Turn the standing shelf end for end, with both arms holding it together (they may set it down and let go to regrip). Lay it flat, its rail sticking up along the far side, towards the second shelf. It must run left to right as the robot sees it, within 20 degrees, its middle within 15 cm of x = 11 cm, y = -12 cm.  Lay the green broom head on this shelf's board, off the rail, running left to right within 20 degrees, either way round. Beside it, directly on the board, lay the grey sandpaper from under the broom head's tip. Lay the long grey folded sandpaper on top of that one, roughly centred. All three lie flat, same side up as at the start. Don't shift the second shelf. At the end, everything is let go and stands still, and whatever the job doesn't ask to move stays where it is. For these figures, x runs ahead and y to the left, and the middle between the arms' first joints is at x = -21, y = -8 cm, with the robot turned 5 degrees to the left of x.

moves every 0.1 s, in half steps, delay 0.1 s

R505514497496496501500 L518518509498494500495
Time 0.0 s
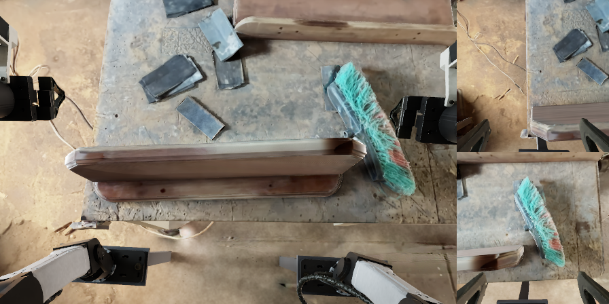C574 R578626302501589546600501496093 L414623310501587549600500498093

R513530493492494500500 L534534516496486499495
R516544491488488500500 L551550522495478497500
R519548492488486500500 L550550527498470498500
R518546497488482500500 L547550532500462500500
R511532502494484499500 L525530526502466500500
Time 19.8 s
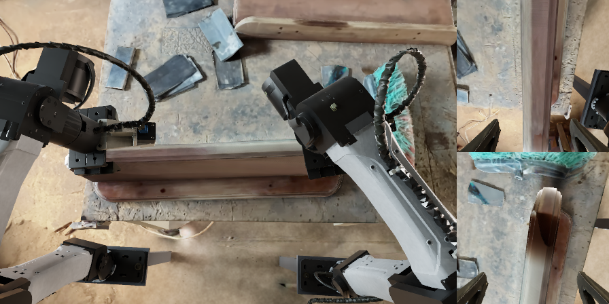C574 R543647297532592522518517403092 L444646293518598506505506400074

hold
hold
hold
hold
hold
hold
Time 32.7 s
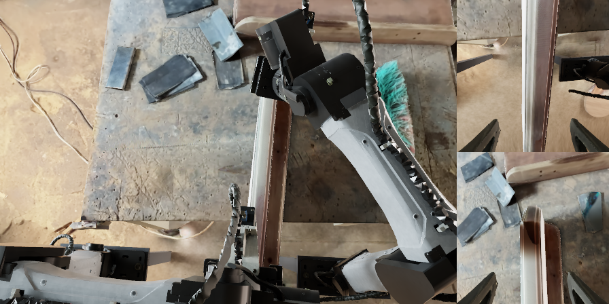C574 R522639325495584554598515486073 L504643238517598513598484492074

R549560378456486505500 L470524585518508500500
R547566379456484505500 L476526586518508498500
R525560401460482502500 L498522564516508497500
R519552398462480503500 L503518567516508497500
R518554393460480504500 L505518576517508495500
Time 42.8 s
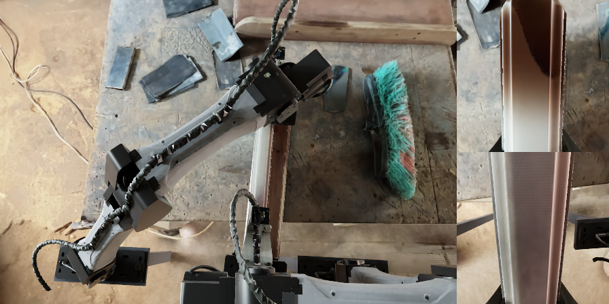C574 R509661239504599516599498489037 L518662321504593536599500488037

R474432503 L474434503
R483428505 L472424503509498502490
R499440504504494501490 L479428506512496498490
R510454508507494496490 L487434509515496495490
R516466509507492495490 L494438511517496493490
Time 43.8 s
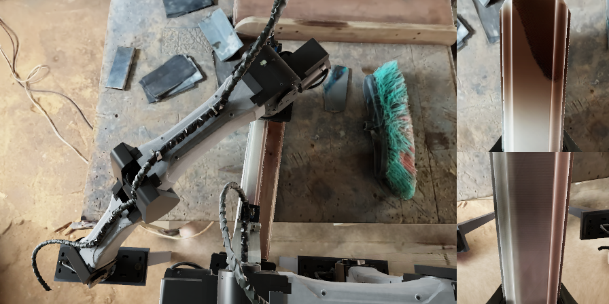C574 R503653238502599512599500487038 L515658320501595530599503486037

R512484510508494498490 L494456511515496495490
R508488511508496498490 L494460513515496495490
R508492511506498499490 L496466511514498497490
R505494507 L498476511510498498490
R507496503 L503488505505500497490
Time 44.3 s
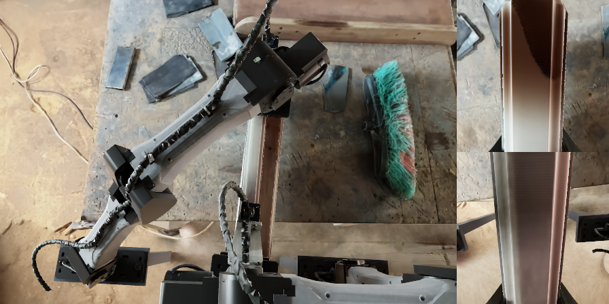C574 R504652240502599516599500490038 L513654322501594535599503489037

R506498501 L507496503
R506498499 L508502500
R504498499 L508504500
R504498497 L508504500
R505496503500494500490 L485496507502494498490
R505494507502486498490 L462490516503486495490
R507492517504474497490 L435484523505476493490
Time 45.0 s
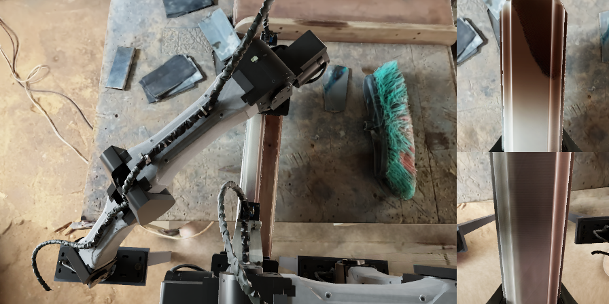C574 R504652240503599516600499491038 L512653322501593536599503490037

R507492525505466495490 L416478527505468493490
R504492532505466497490 L412474530507466493490
R505492538507464495490 L412474530507466493490
R506494540507464495490 L414480527507466493490
R507496537505466495490 L419488524505468493490
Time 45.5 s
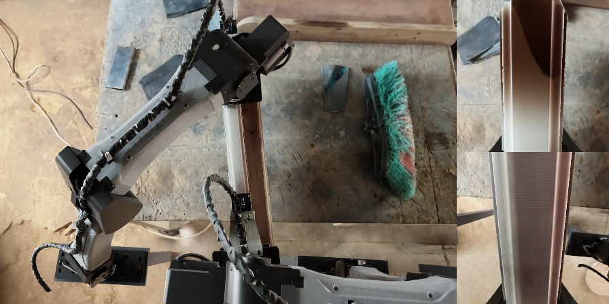C574 R505650244502598519599495511038 L496649326497592539599499510037

R509496543505464495490 L419492522505466493490
R510498551505462495490 L417494524505464493490
R510500549507466496490 L427496523505468493490
R509502557507464495490 L425498523504466491490
R508504564509460494490 L419500522504462491490
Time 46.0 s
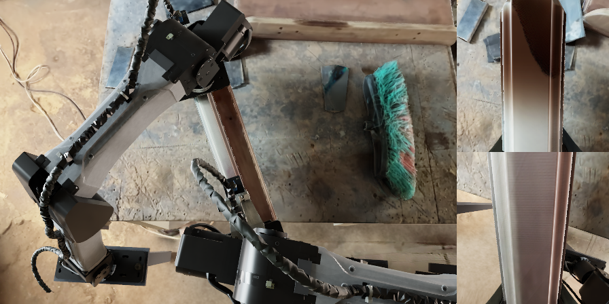C574 R509648253502598520593491536038 L479646330491591541593494535037

R503506556509468496490 L432502519505468493490
R505508568511464496490 L428502518505464493490
R505508578511458496490 L422504519506460491490
R510510594513452495490 L414508519508454490490
R508510602513450495490 L412508517508452490490
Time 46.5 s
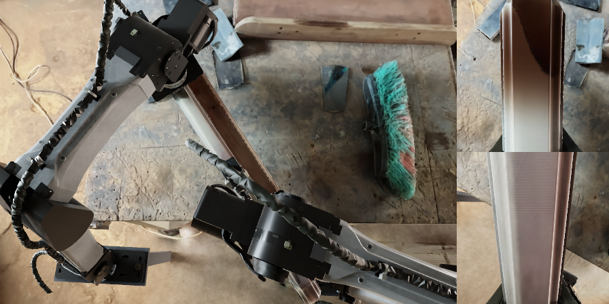C574 R513647263503598521582485556037 L467646331487591540583488555037

R499510580514462499490 L436504515507466495490
R500508582514464499490 L445504513509466494490
R501508587516462499490 L445506511509464494490
R499510578515466501490 L453508511509468494490
R497510588516464501490 L453508511509466494490
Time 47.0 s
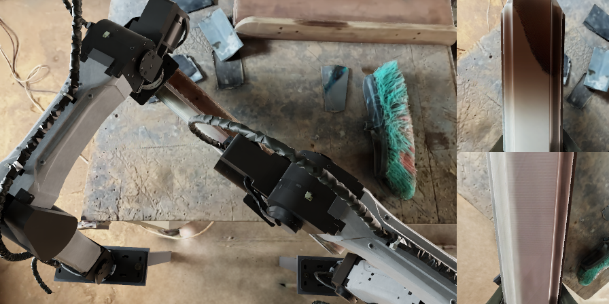C574 R519647277502597524562480576037 L455648330481590539564481575037

R497508596518462500490 L451508512511464494490
R492508591517466503490 L456508513511468496490
R493510601519462502490 L456508513513464495490
R493512609521460502490 L456508513514462497490
R492512604519462502490 L460506514514464499490
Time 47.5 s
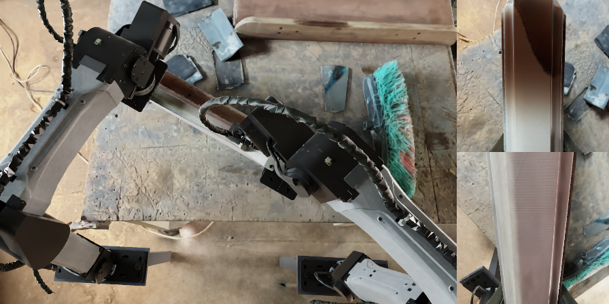C574 R524647287500597526546477585037 L452650328479590537548477585037

R490512604521464504490 L464504515516466499490
R487510600522466506490 L467500517516468501490
R486508596522468506490 L469496516516470501490
R485506589522472506490 L473494518517474503490
R483504577522476506490 L475492519517478503490
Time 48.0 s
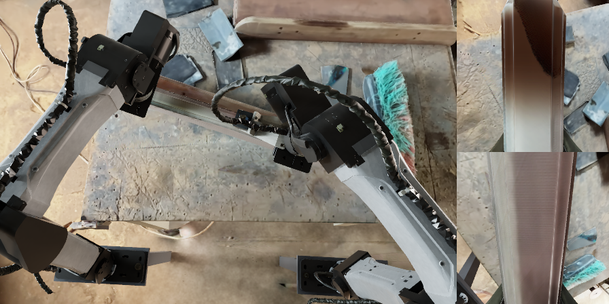C574 R527650299497596528530474592037 L449653325474590535532474591037

R481504571520478506490 L477490519515480503490
R481502567520480508490 L478488521515482503490
R479504569520482508490 L478488521515482503490
R479504567520482506490 L478488521515484505490
R479504567522482506490 L478490521515484505490
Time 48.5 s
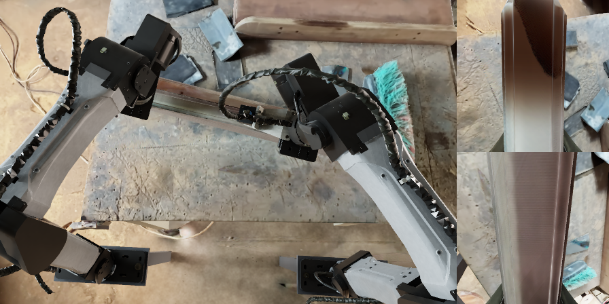C574 R529651303495596529523473593037 L449653324473590534525472593037

R479504567522482506490 L480490520515484505490
R478502563522484506490 L480488522515484505490
R477500560520486508490 L478486525515486505490
R474500556520486508490 L478484525515488505490
R474500554520488508490 L478484525515490505490
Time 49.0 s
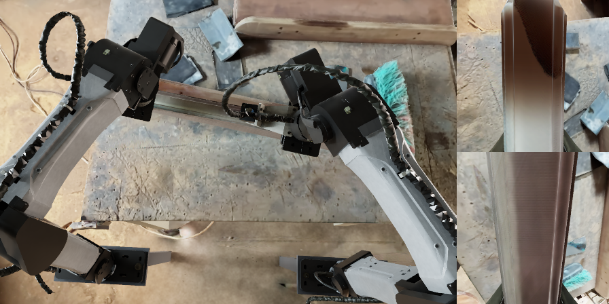C574 R530651305495595529520472594037 L449654323471590534521472594037

R474500554520488508490 L479484527515490505490
R474500552520488508490 L478486525515490505490
R473500550518490509490 L480486524513492506490
R476498542518492507490 L484488522511494504490
R480496533516494507490 L489490518509496504490
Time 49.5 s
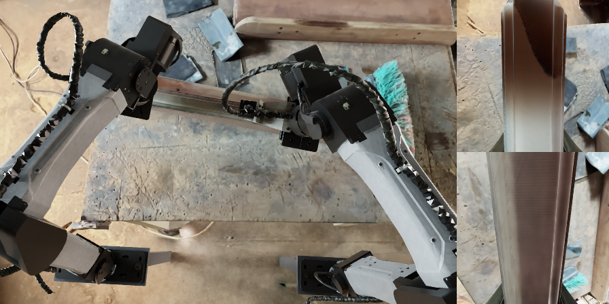C574 R529652309493595532517470594037 L448653325470589535519470593037

R484494523513496506490 L494492513507498503490
R489490518511496504490 L498494509
R491488514509498502490 L499496506
R494488513509498502490 L501498506
R494488511507498503490 L501498504
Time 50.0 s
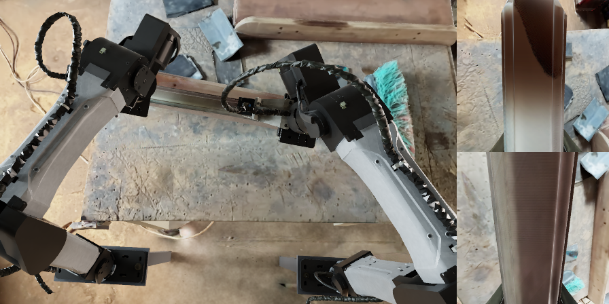C574 R528653311491594534517468593037 L447652326468587537519467593037

R494488511507498503490 L499498504
R494490511507498503490 L499498504
R494490509507498503490
R493490507505498503490
R493492505
R493490505
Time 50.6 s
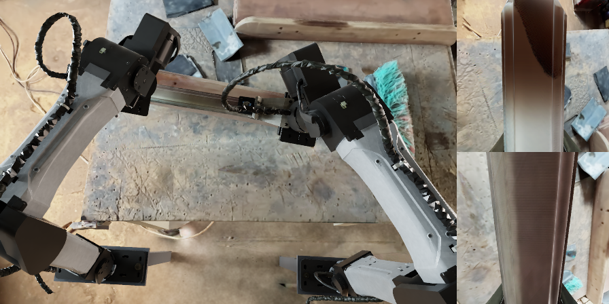C574 R528653312492593535517467593037 L447652327468587538518466592037

R493490505
R491496498 L498504490
R489502488 L497510482
R489508478 L495516473
R489512467 L497520464
R495510462 L500522461
R499510462 L503524465
R500512471 L508526476
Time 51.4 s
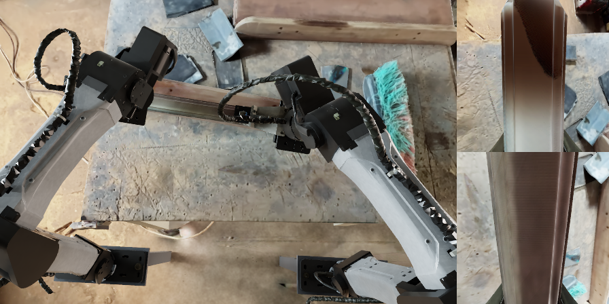C574 R526657309490593535515466593038 L444655322467586538517466593037

R502514481 L510530488
R504514489 L511530496
R504516491 L512532498
R504516487508504498490 L511532492504504499490
R502516481510504498490 L508532488506504499490
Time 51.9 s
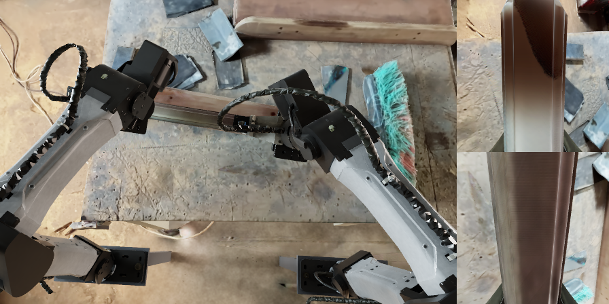C574 R526661307490593536515466593038 L444660320467586538517466592037

R500514482506504501490 L507528486
R498516480506504501490 L505524483502502502490
R498516478506504499490 L502524481502502502490
R497518476506506499490 L502526477502502502490
R497520474506506499490 L501528475502502502490
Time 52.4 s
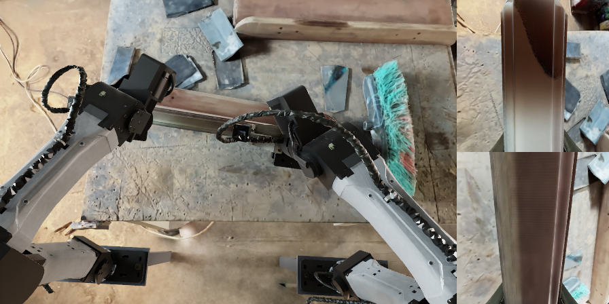C574 R526662305490590542514459590038 L444662318469584544516459590037

R498518478504506499490 L502524481
R498520478504506501490 L502524481501502504490
R498520478502506502490 L502524481
R498520480 L502524481
R498518482498506500490 L503522485495502505490
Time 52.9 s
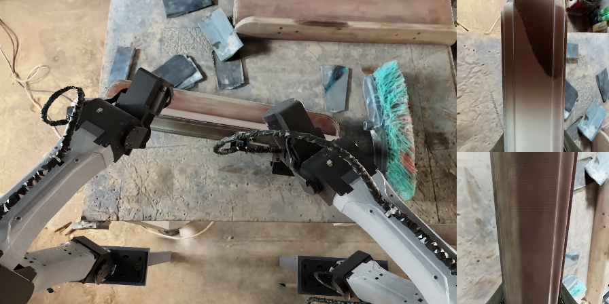C574 R525663302491588547513454588038 L444663316470582549516454587037

R497518484496506501490 L502524487493502505490
R497518486496506501490 L502522489493504505490
R499518486496506501490 L504522489493504505490
R499518486496506501490 L504522489493504505490
R500516488496506501490 L504520489491504506490
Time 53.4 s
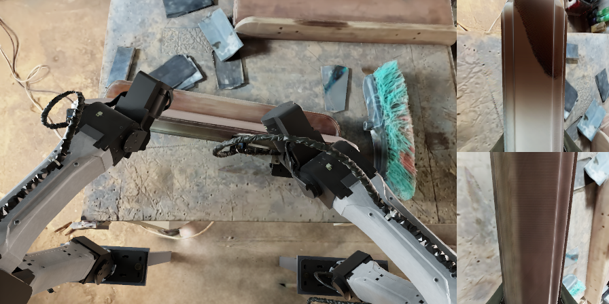C574 R525663302491587548513453587038 L444663316470582549515453587037

R500516488494506501490 L502518491491504504490
R500516488495506503490 L502516491491504504490
R500516488495506503490 L502516491491504504490
R500516488495506503490 L502540471478506504540
R500516488494506501490 L503564453464508505540
R498514490495506503490 L508558435457512509540
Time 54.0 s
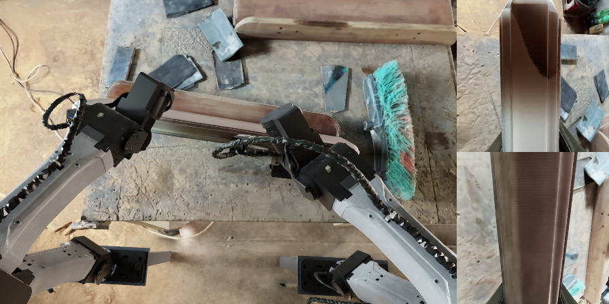C574 R525664302492587549513452587038 L443662317468579553515449585058

R498510492493506504490 L519572402436520506515
R499510494493506504490 L528566374424526509511
R499510494493506504490 L530562351413530513500
R499510494493504504490 L515570360417524512500
R499510494493504504490 L500578378423516511500
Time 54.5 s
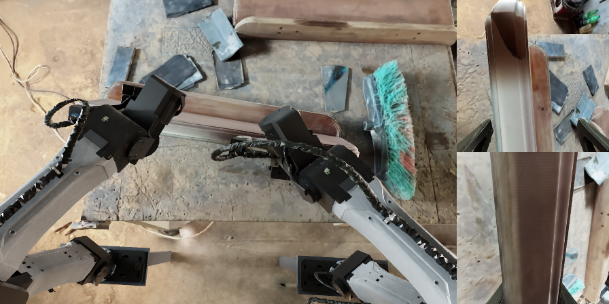C574 R525664301492587549513452587038 L448656314468577556524450583088

R498512490496504503490 L487564401429520512500
R497512486500504502490 L486538419433530513500
R498516480504504501490 L481520447443536513500
R497518476508504500490 L475518468449540512500
R497518476510504500490 L472530483452542514500
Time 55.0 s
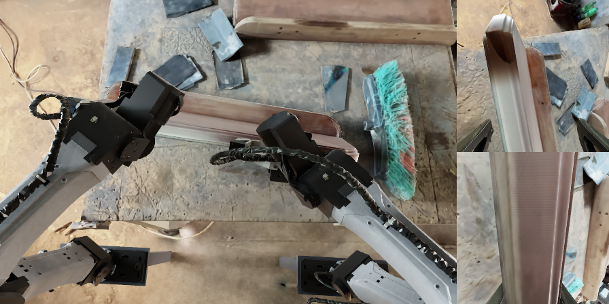C574 R525664300494585553512448585038 L445646314468575558533452581088

R498516482508504500490 L489554476449538510500
R498520478513504502490 L498560488449546510500
R497522472518504500490 L500562500449552510500
R496524470520502500490 L500560508451554508500
R495530466528504499490 L505564517448564506500
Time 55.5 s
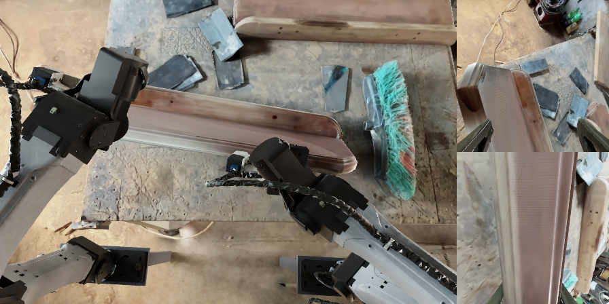C574 R524666296495578562511439578038 L436638321466570563545453576088

R495534462534504495490 L511574524446576505500
R496528470526504497490 L524588509443568501500
R497530472528504497490 L531600514441574501500
R497536472532502496490 L537610523437580502500
R496542468538500497490 L531614533436586505500
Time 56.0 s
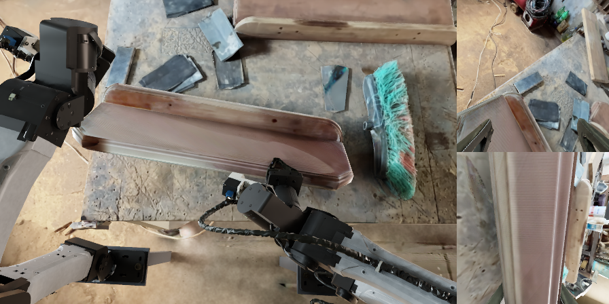C574 R523671290498564577509423563038 L427632330469567568563461567088

R497542472540502496490 L525614536436588505500
R498538478536502495490 L533616532437590502500
R498534482532504496490 L535614534439592500500
R500526490526502497490 L537616533438592498500
R498524492520502498490 L537616533440592497500
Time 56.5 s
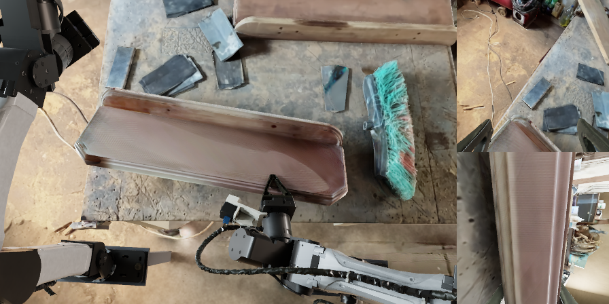C574 R522678284499543590506410543038 L417632343474570566584483551088

R500516498514502499490 L538618529438592496500
R500512500510502498490 L541622522437592492500
R500506502506502499490 L552622504442578485500
R498504502 L556626495441572481500
R499504504 L561624490443568479500
